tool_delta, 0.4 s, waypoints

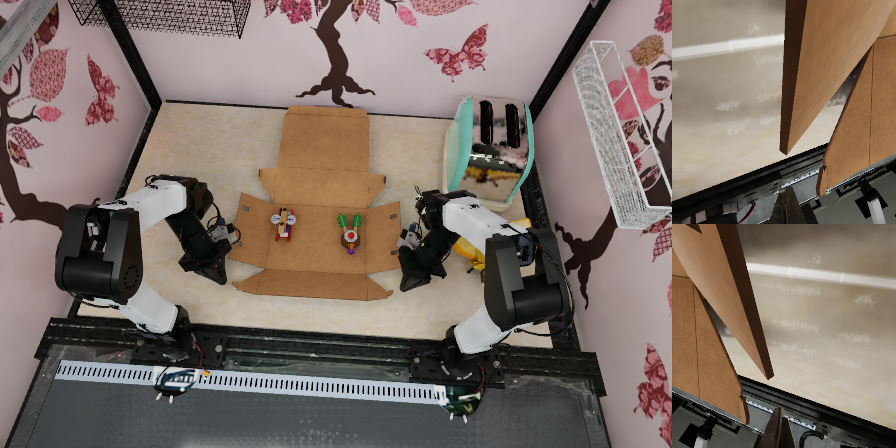R 170 855 328, -40 85 -36, 91 41 -3, 0. L -246 854 340, 35 83 -44, 91 -41 -5, 0. Camera 915, 2 87 50, 100 -2 0

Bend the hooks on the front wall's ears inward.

R486501507500490505500 L500500499500499500500
